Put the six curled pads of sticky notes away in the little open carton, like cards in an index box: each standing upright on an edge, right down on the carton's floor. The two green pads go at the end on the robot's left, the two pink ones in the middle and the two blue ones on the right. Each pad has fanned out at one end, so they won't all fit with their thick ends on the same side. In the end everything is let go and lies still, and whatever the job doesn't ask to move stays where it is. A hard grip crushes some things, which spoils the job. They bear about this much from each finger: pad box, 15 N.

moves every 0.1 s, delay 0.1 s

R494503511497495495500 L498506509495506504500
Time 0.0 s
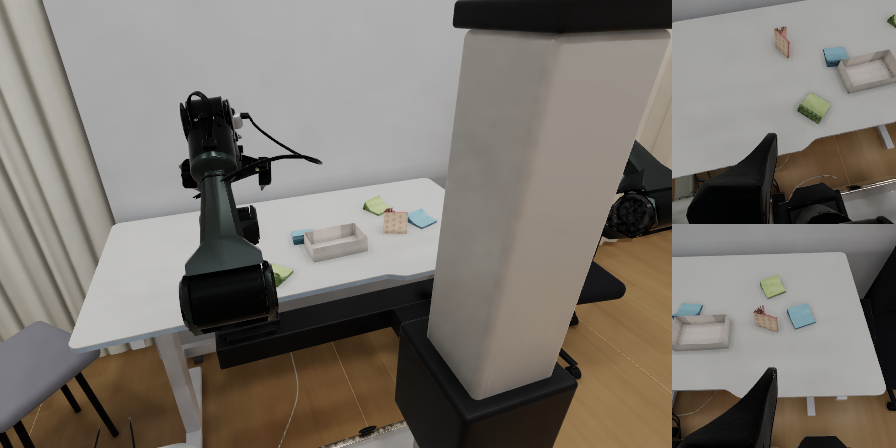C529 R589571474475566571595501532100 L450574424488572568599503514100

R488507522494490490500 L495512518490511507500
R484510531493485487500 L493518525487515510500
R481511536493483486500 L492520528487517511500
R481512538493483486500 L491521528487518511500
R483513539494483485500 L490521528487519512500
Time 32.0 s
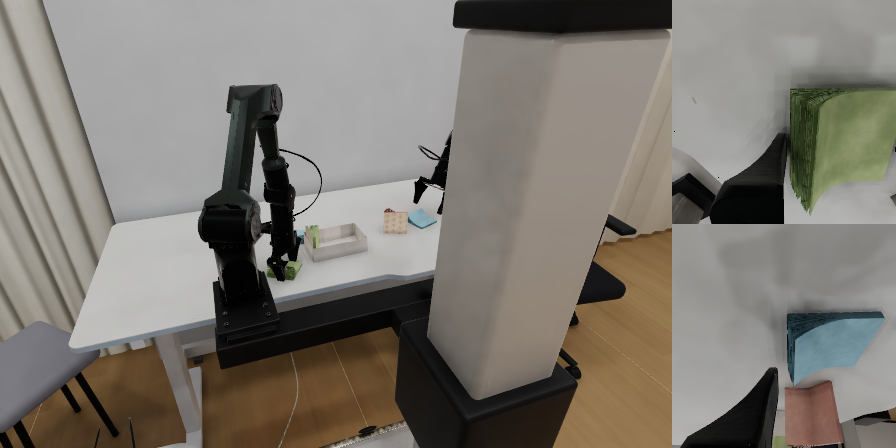C529 R573647547460587470561500421098 L463659474501600501524499597074

L499501499499500500460
L499501499499500500460
L499501499500500500460
L499484499
L499467499
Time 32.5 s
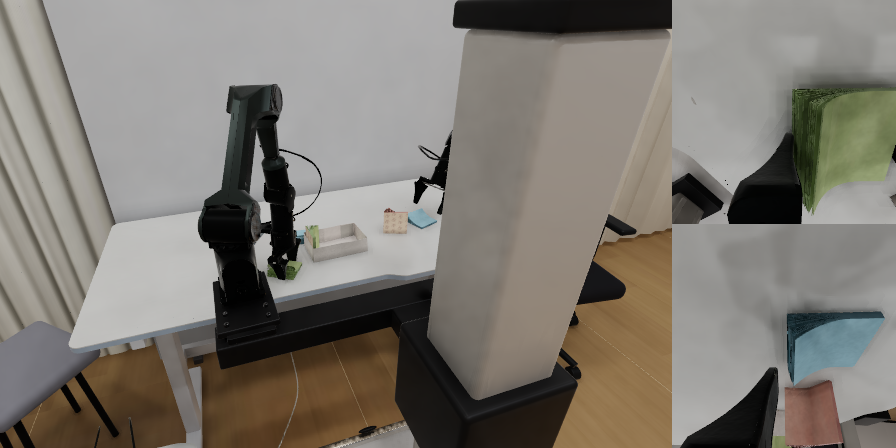C529 R573647547460587470561500421098 L463659474501600501524499597074

L497469498499509501490
L496477496499516501490
L495488493498522501490
L495491492499524500490
L495491493499525500490
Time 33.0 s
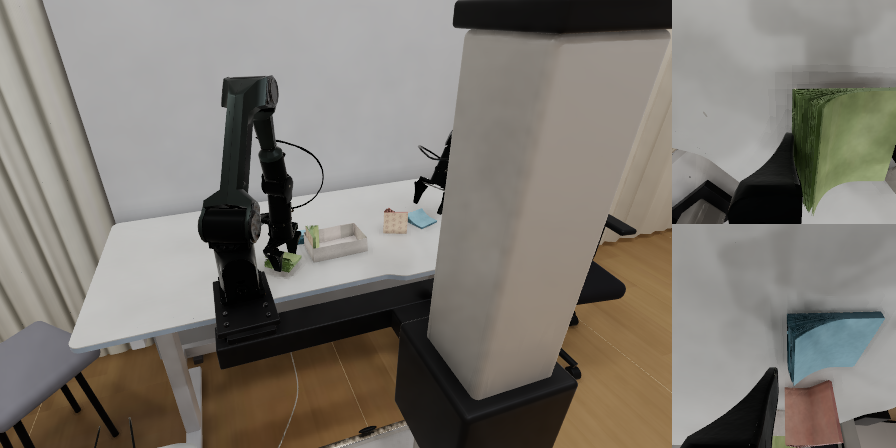C529 R573647547460587470561500421098 L462653475501600501543499590073

L495491494500525500490
L495491495500525500490
L496492496500525500490
L496492497501526500490
L496492497501525500490
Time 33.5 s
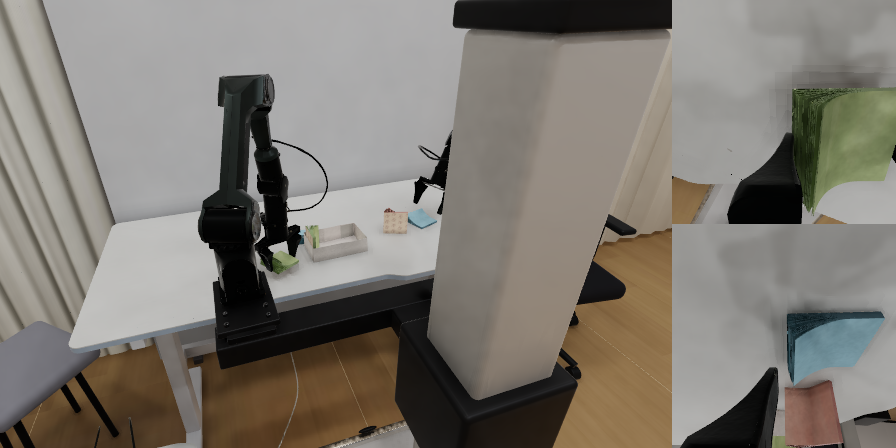C529 R573647547460587470561500421098 L459653473501600499572500570073

L496491497501525500490
L496491497501525500490
L496491498502525500490
L497492498502525500490
L497492499502525500490
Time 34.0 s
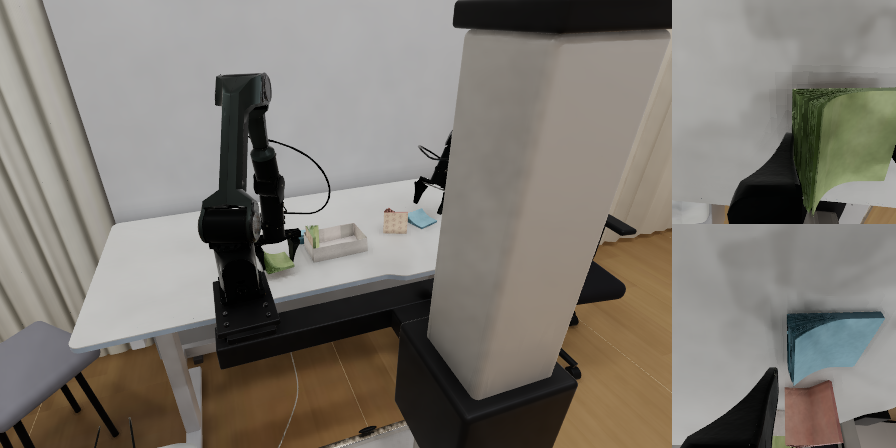C529 R573647547460587470561500421098 L457652471501600498591500541073

L497492499502526500490
L496491499502526500490
L496491499502525500490
L496492499502525500490
L497492498502525500490
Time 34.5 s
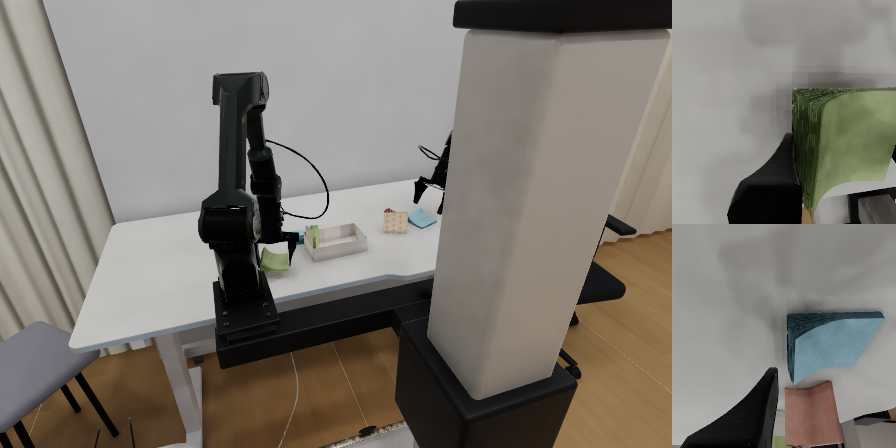C529 R573647547460587470561500421098 L455652470501600497600500506074

L497492498502525500490
L497492498502525500490
L497491499502525500490
L497491499502525500490
L497492499502525500490
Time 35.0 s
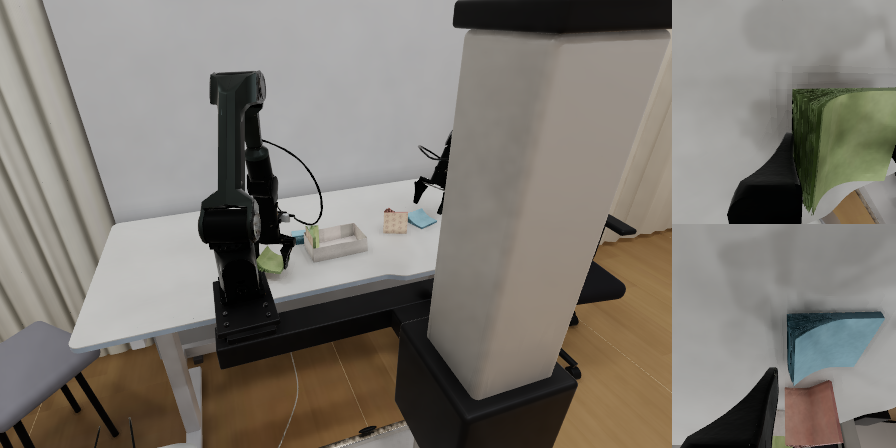C529 R573647547460587470561500421098 L454651469500600497596499471074

L496492498502525500490
L496492498502525500490
L497492498502525500490
L497492499502525500490
L497492499502525500490
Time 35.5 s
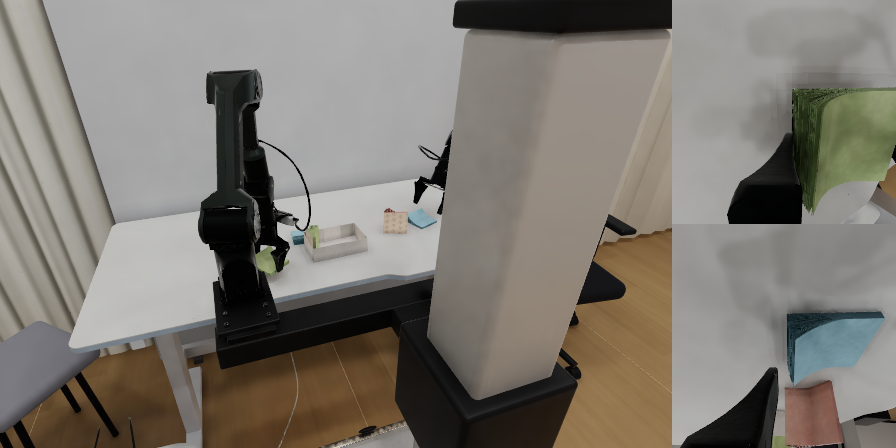C529 R573647547460587470561500421098 L452651468500600497580498440074

L498492499502517500490
L500492500502509500490
L501493500
L501493500
L501493500
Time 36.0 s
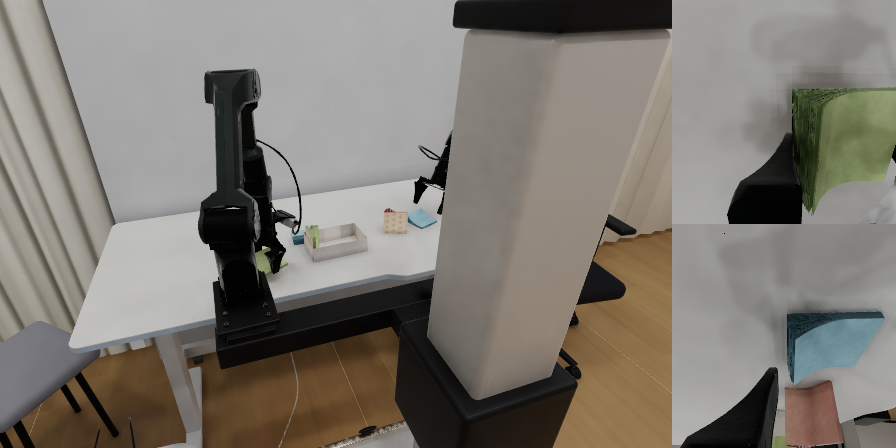C529 R573647547460587470561500421098 L451651468500600498570498428074

L501493501
L500494501
L500497500
hold
hold
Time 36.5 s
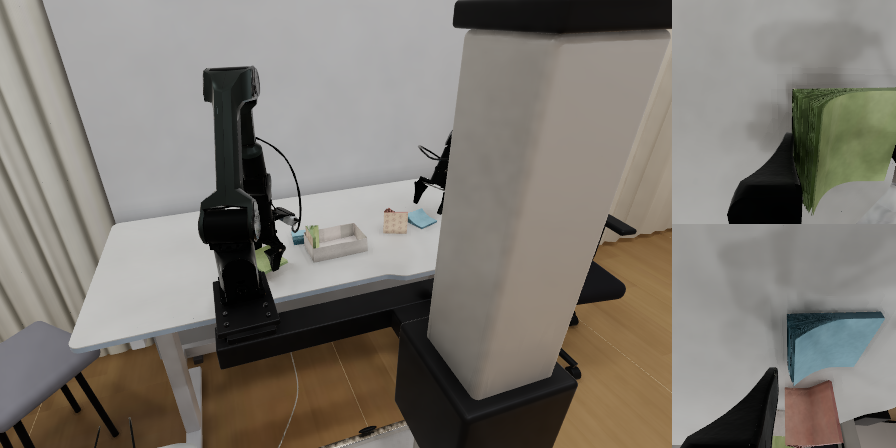C529 R573647547460587470561500421098 L451649468500600499570499429074

hold
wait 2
L500507501
L499513501
L499516501
L499517500
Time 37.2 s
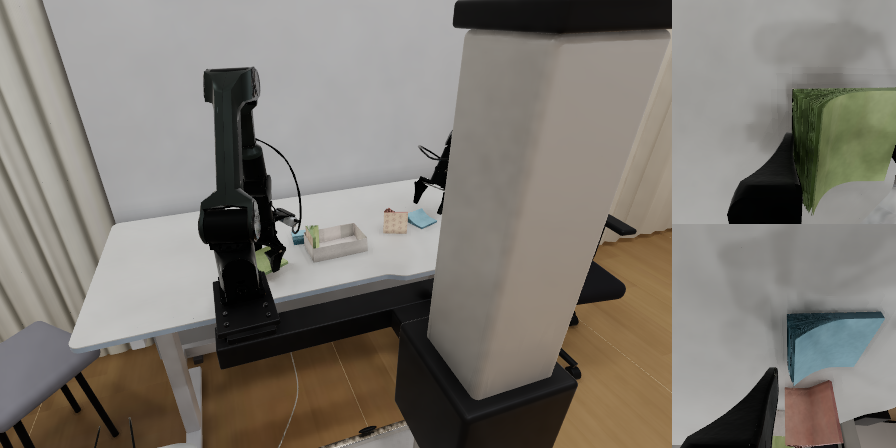C529 R573647547460587470561500421098 L451651468500600500570500429074

L499515501
L499514502
L499513503
L499512504
L499512504
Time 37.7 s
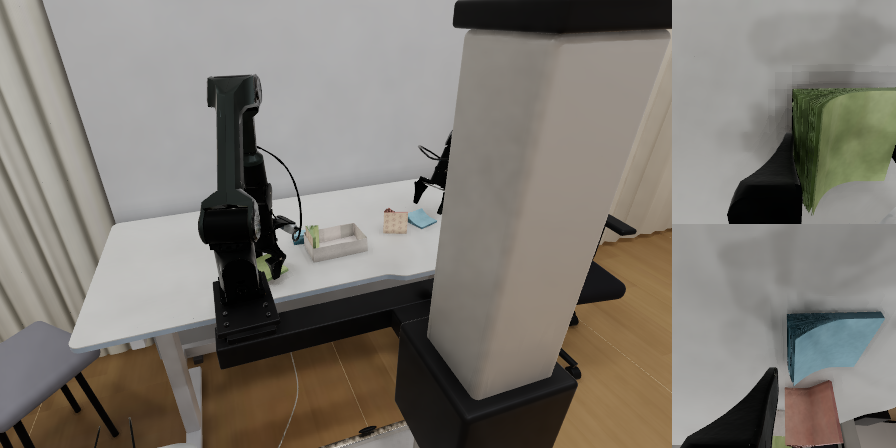C529 R573647547460587470561500421098 L451656467500600499570499429074

L499509504
L500506504
L500504504
L500504504
L499504503
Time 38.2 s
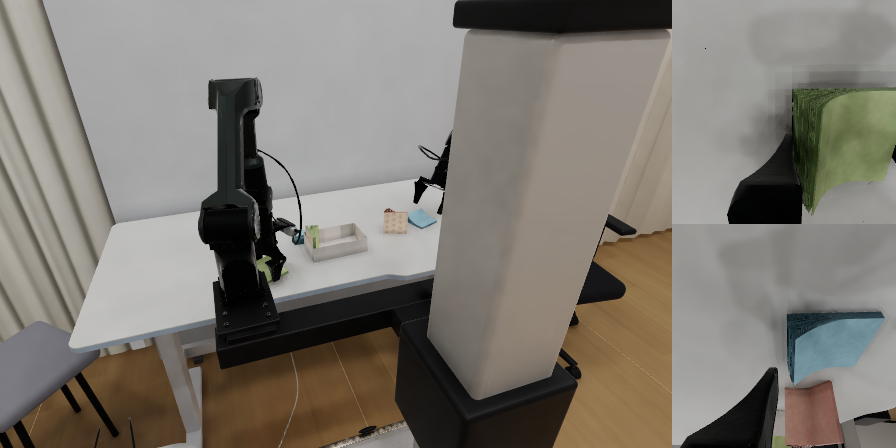C529 R573647547460587470561500421098 L451657467500600499570499429074

L499504503
L500503502
L500502502
hold
hold
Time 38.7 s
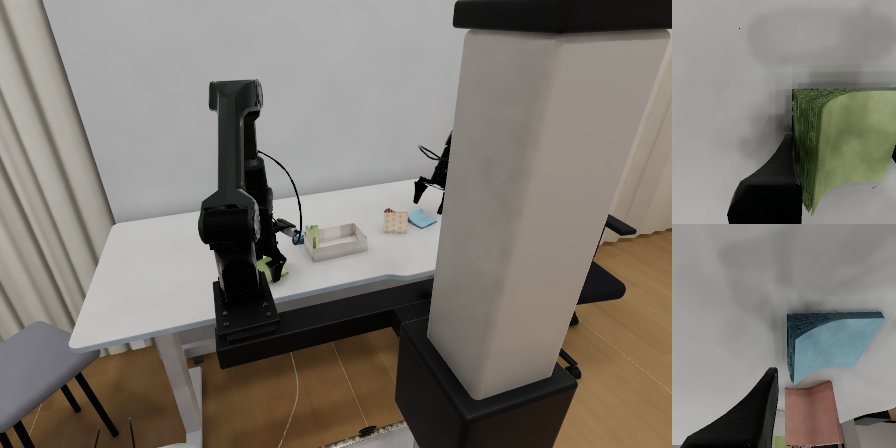C529 R573647547460587470561500421098 L451658468500600499570499428074

hold
hold
L500500499500500500527
L500500499500500500527
L500500499500500500523
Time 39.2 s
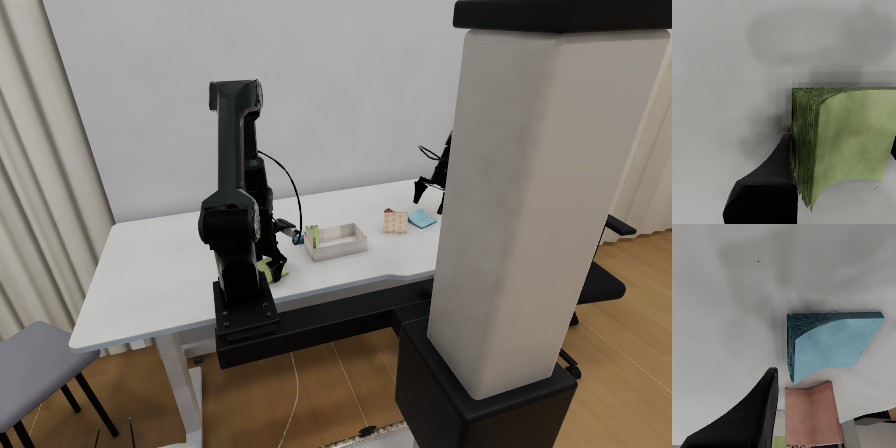C529 R573647547461587470561500421098 L451658468500600500570500428095

hold
hold
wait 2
L501498498506500496500
L503497497513500492500
L503497496516501486500
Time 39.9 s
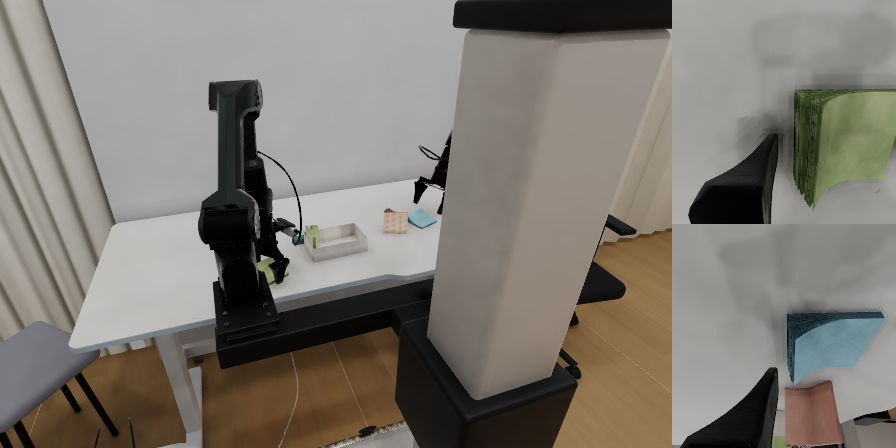C529 R573647547461587470561500421098 L451658468502600505570502429099

L504495497517500481500
L505494498516501479500
L505495497515501479500
L504497494514502479500
L504498493514502479500
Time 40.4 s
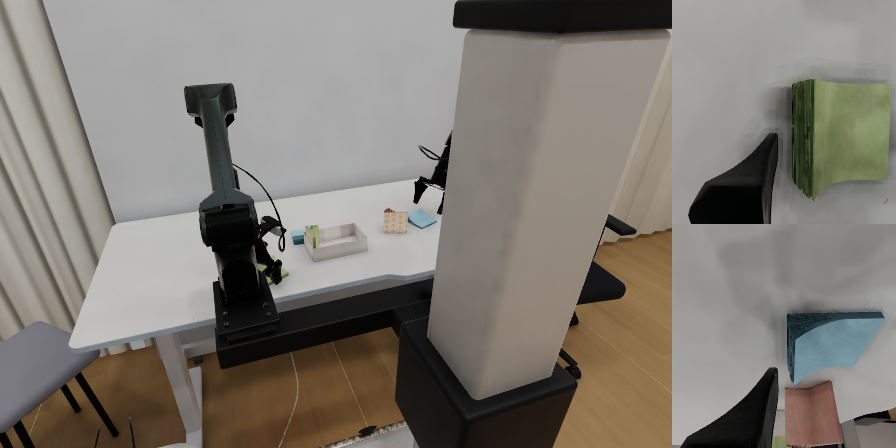C529 R573647547461587470561500421098 L450657467527592527571500430099

L503497494515502480500
L503497495516502481500
L502497496517502481500
L500497498518502482500
L497496501520502483500
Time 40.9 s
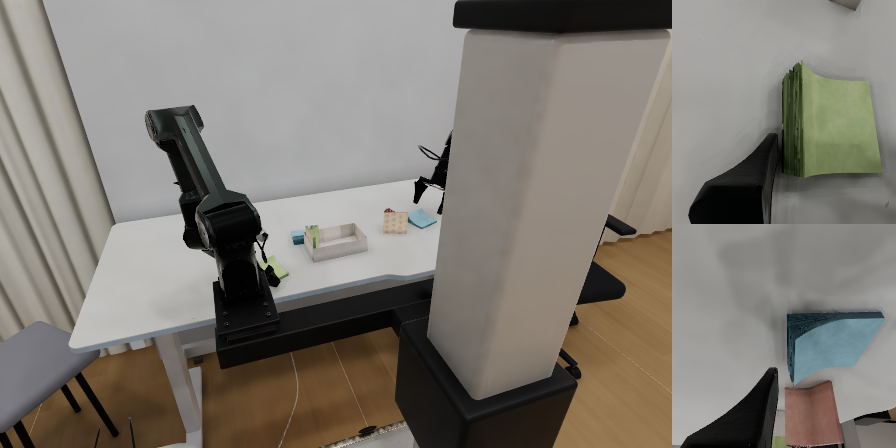C529 R573647547461587470561500421098 L450657465550574545571495430099

L496496502520501484500
L497499501518501487500
L498502501515501490500
L498504501513501492500
L498504501511500493500
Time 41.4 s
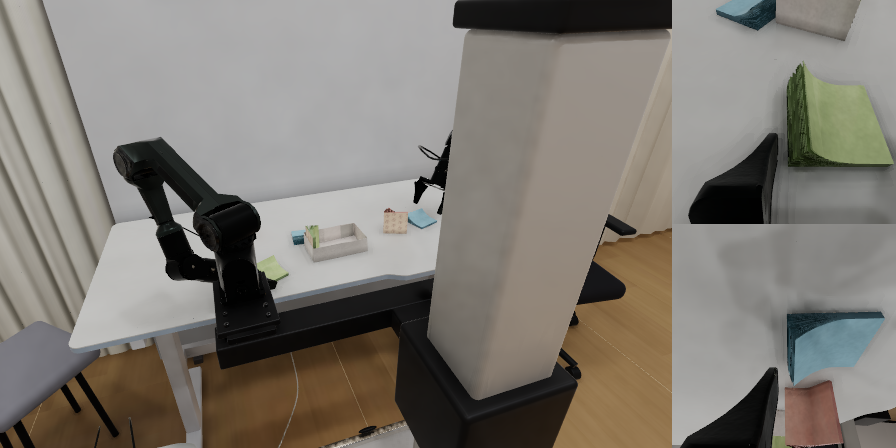C529 R573647547461587470561500421098 L449658465561552559571498429099

L499502501508500495500
L500502500504500498500
hold
hold
hold
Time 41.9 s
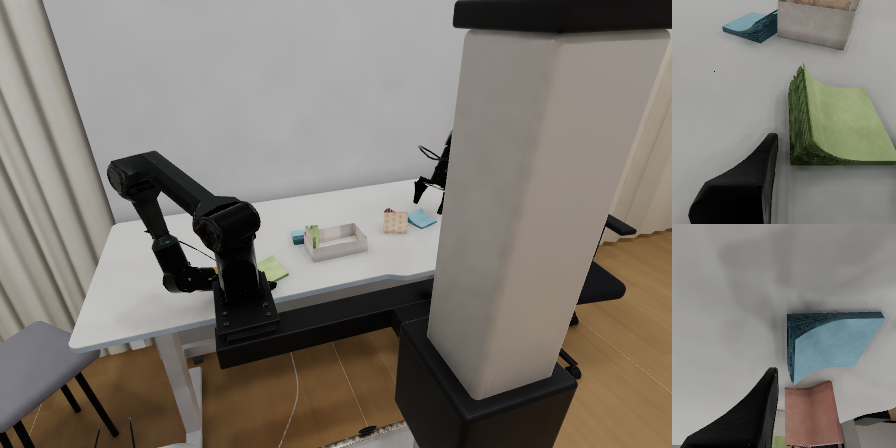C529 R573647547461587470561500421098 L449658465563545563571499429099

hold
hold
hold
hold
hold
L500501500500500500460
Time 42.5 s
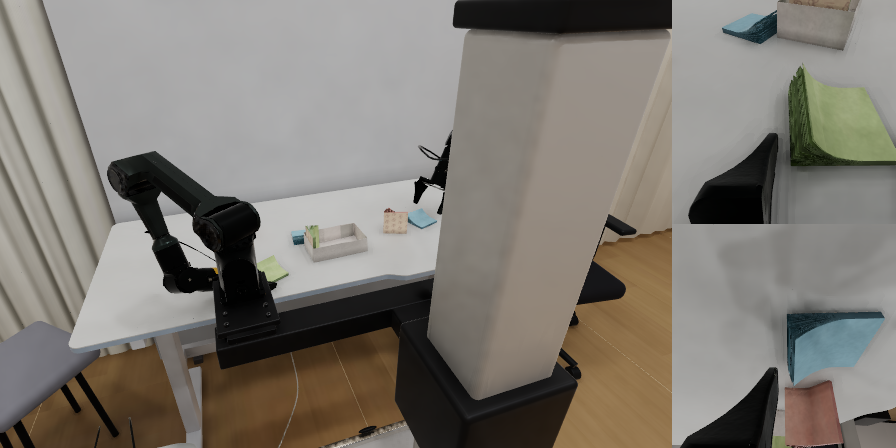C529 R573647547461587470561500421098 L449659465563545563571500429099

L500501500500500500460
L500501500499500500460
L500501500499500500460
L500501500499500500460
L500501500499500500460
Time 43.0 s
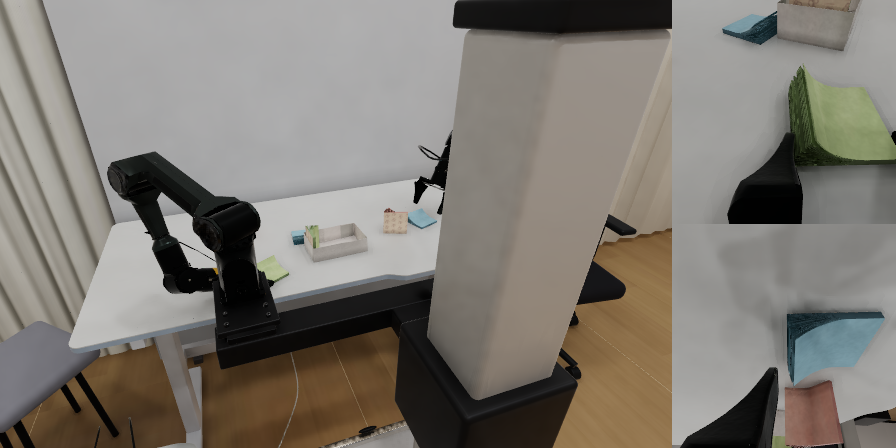C529 R573647547461587470561500421098 L449659465563545563571500429073

L500484500
L500467501
L502467507494495498490
L505472514490489495490
L507481518486484492490
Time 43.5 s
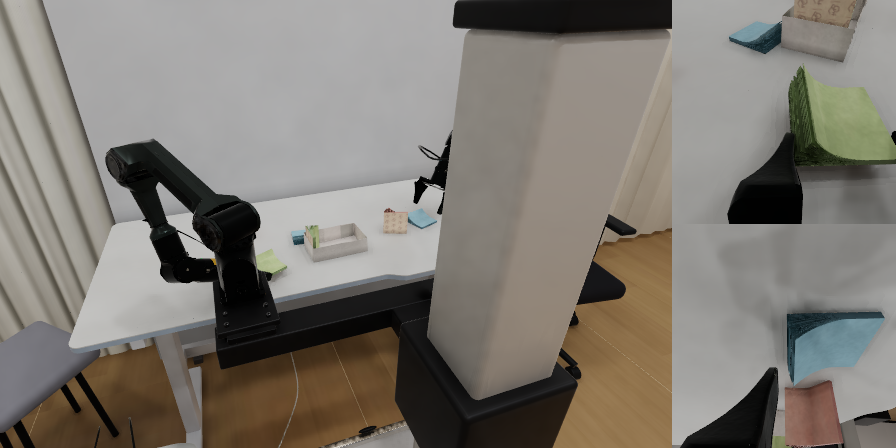C529 R573647547461587470561500421098 L448652467561548563573495432073

L506485521485481492490
L505486522485480492490
L505485523486480492490
L505485523486479492490
L506485522487479492490
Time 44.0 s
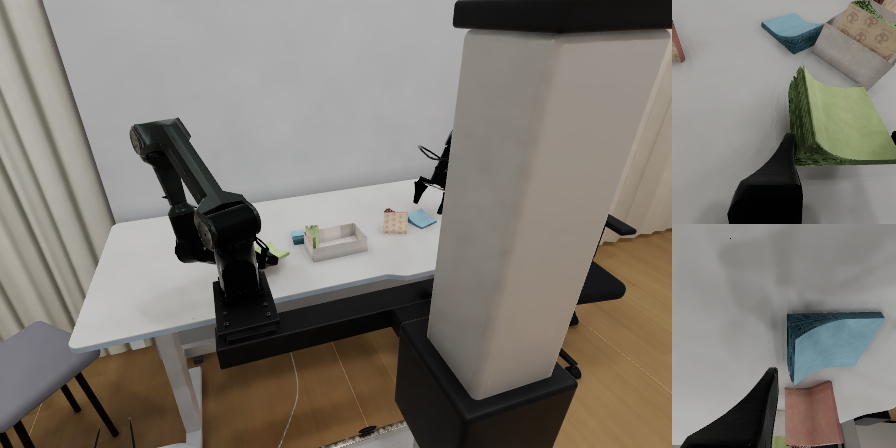C529 R573647547461587470561500421098 L450648475550558565586474457073

L507486520487478492490
L507487519487478492490
L507486518487478493490
L507485518488478493490
L508485516489477493490
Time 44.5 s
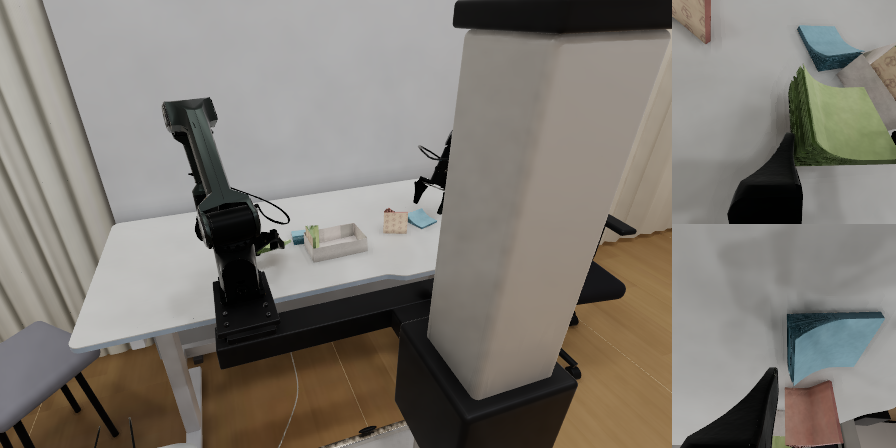C529 R573647547461587470561500421098 L453645483536567565591460490073

L508485516489477492490
L509484513490476492490
L509484512490476492490
L510483511491476493490
L510483510491477493490
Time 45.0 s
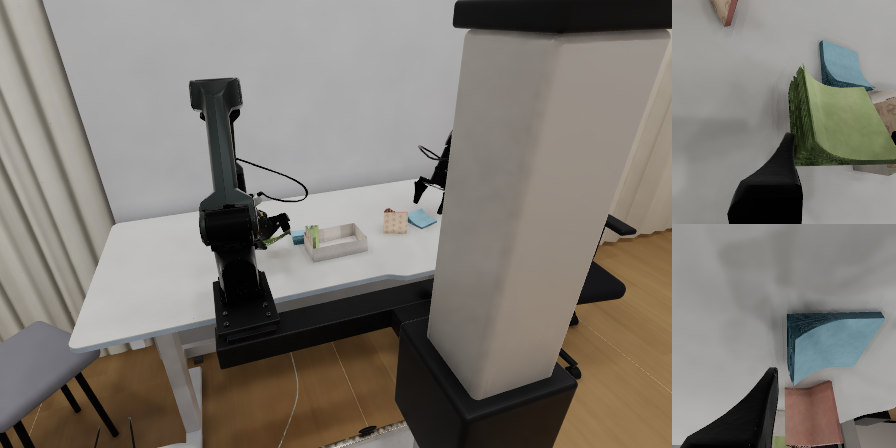C529 R573647547461587470561500421098 L457641488523575562584453526073

L511483509491477492490
L511481510491477491490
L511480511492477491490
L512479511492477490490
L513478510492478490490
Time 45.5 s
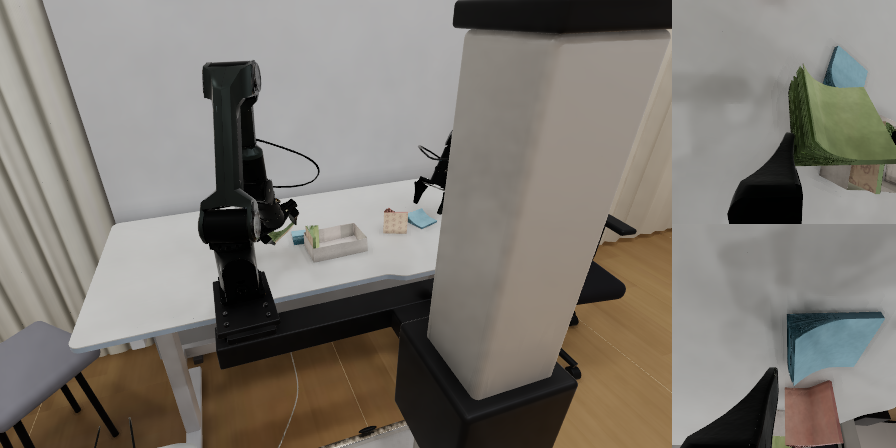C529 R573647547461587470561500421098 L461637490512583555566452558073

L513477510491478489490
L513476509491480488490
L514476508490480487490
L514475508489481487490
L515475507489481488490
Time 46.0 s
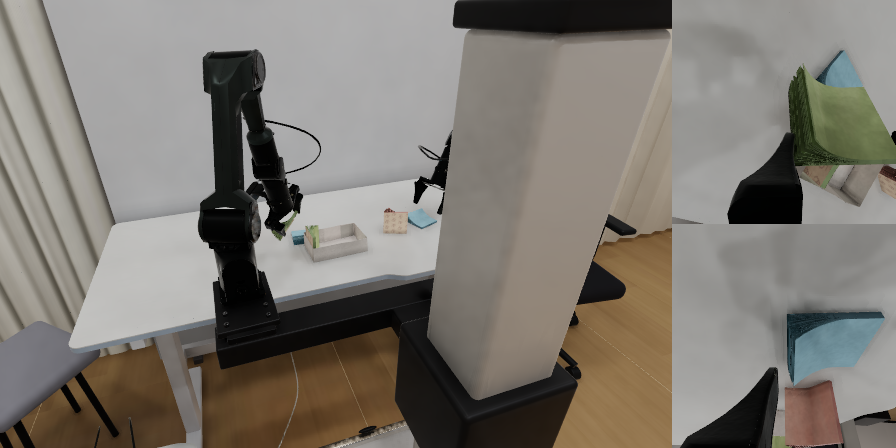C529 R573647547461587470561500421098 L466630492510589544538456581073

L515475507489481488490
L515475506489481488490
L516477506489482488490
L517478506490482487490
L519480506490482485490
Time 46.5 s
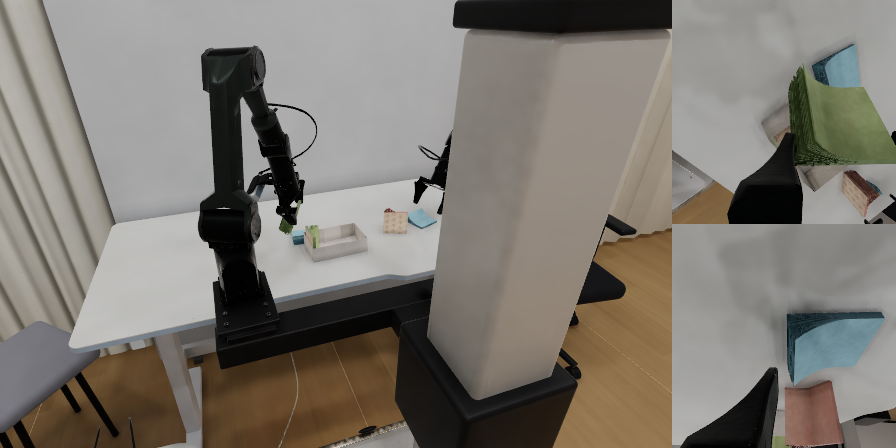C529 R573647547461587470561500421098 L471623494514594530509468594073

L521483506490482484490
L523488507491482484490
L523494508490482484490
L523501508490483484490
L522503508492485486490
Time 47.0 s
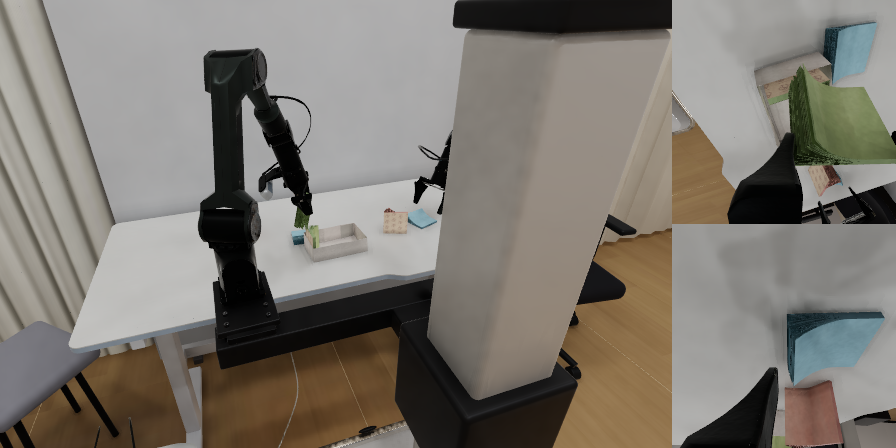C529 R573647547461587470561500421098 L480620498528593523479482596073

L519504507493488488490
L516502507495490490490
L513501506496492492490
L511500505497493493490
L510500505498494494490
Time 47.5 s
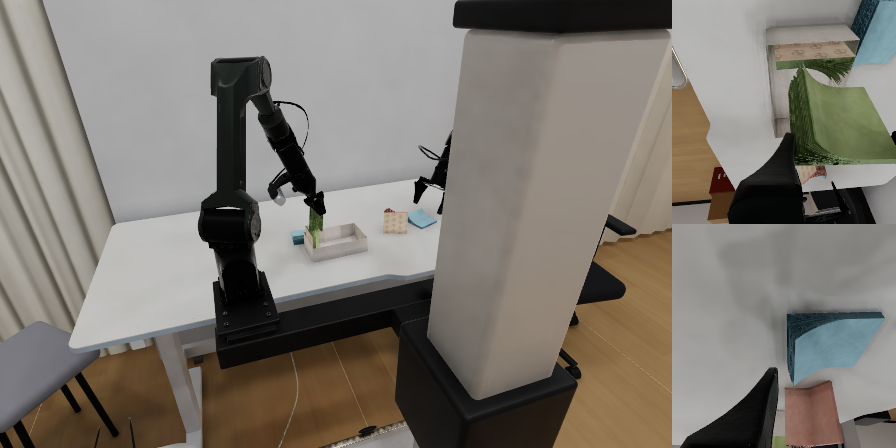C529 R573647547461587470561500421098 L486623499536591520465494593073

L510500505498495495490
L509500505498495495490
L509499505498496495490
L507498503499497497490
L505497502
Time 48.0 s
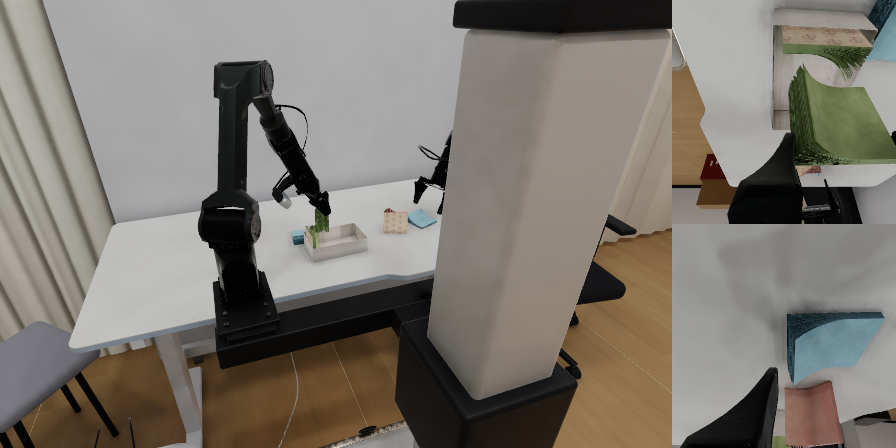C529 R573647547461587470561500421098 L489624501540590519459499591073

L503496502
L503496502
L503496502
L502496501
L502497501
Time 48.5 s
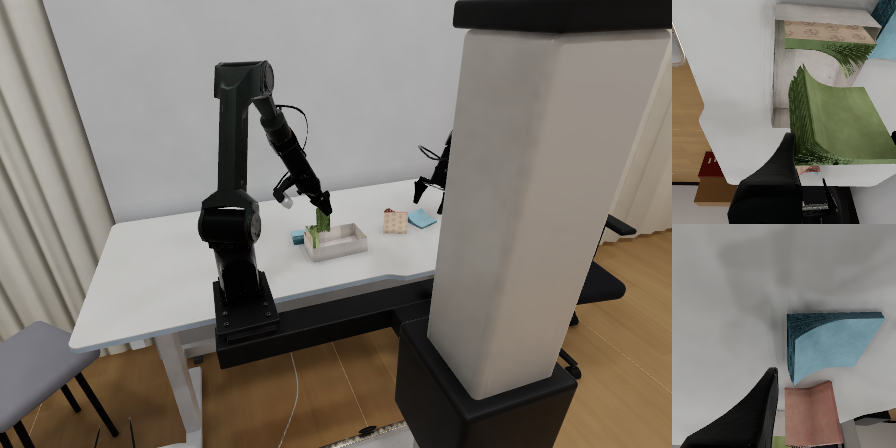C529 R573647547461587470561500421098 L489624501540589519458500591073

L501498501
L501498501
L500498501
L500498501
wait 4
R500515502 L501499500
R500530503
R500539505 L502500499
R500531502 L501503499
R499517501 L501506499
R499507502 L500513500
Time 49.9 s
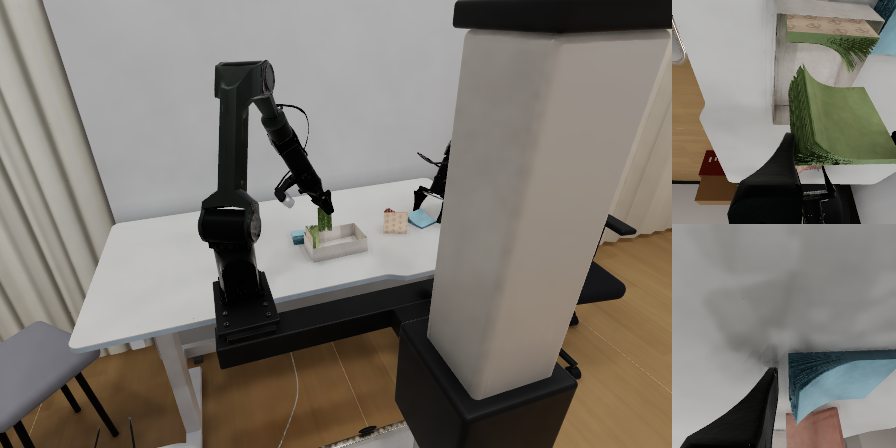C529 R574657547461587469561499421098 L490623501541589520458500591073

R499503503 L499520499
R499503502 L498530498
R499504501 L498537497
R499503501 L497538495
R499502500 L495536494
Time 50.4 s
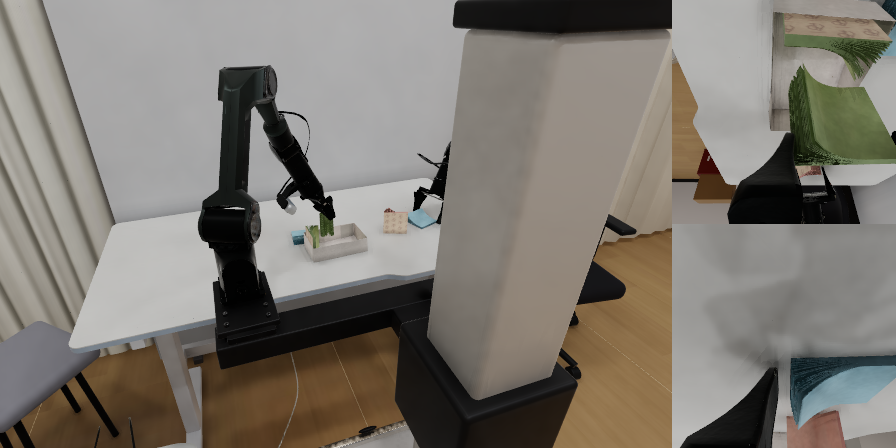C529 R574657548461587470561500421098 L491631502542588521458499591073

L495531494
L494523494
L493520494
L493519494
L493520494
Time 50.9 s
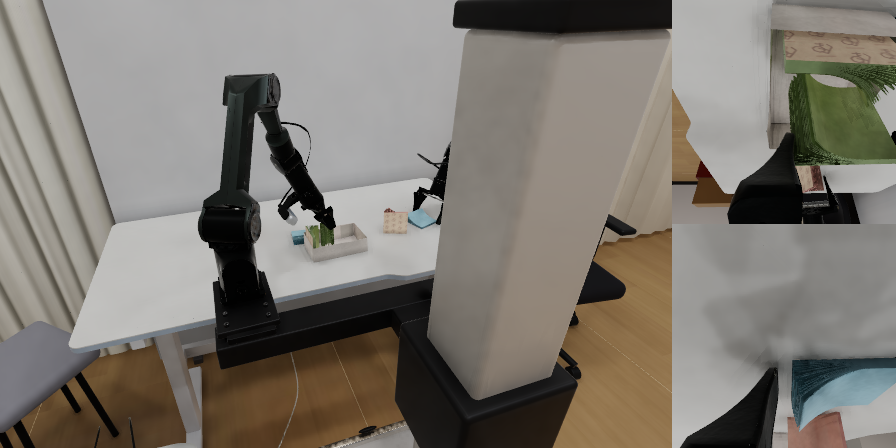C529 R573658548461587470561500421098 L491637502542588521458498591073

L493521493
L493520494
L493520494
L493518494
L493515494
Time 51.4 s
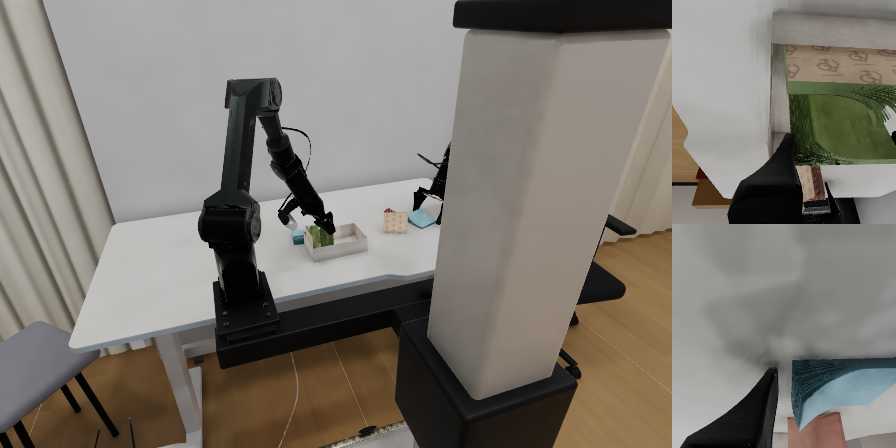C529 R573658548461587470561500421098 L491641502542588521458498591073

L493512494
L493510494
L493510494
L493510494
L495509494
